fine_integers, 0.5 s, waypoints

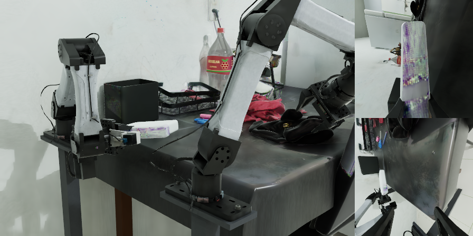R 324 -349 146, 14 71 -69, 2 -69 -72, 65. L 119 115 52, 100 -2 -3, -3 -12 -99, 28. Camera -608 -892 401, 65 72 -24, 74 -67 0
32443,-34869,14583,-23316,498,-1728,6476,11874,11536,5213,-13123,11821,-13000,2804

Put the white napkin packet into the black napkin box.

32442,-34871,14588,-23300,490,-1725,6472,13089,13779,15135,-18171,10780,-9952,0
